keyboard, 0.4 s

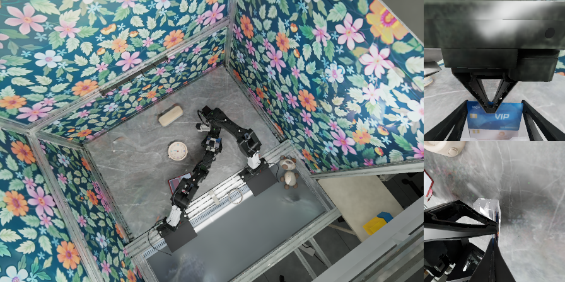R 7 1291 311, -10 94 -32, 24 33 91, 1. L 11 1294 300, 26 14 96, 96 1 -26, 85. Camera 1388, 0 98 21, 100 0 0

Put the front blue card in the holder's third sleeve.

R> f1 s1 x1 L> z10
